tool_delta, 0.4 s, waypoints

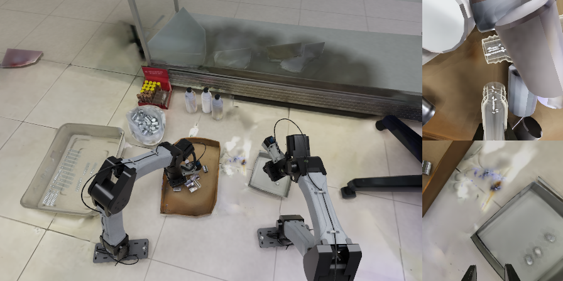R 197 825 382, -34 86 38, 87 13 48, 26. L -171 968 384, -5 100 -6, 44 -3 -90, 16. Camera 989, -2 85 52, 100 2 0

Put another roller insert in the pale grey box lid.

R500500500500500500501 L486481427504507500493
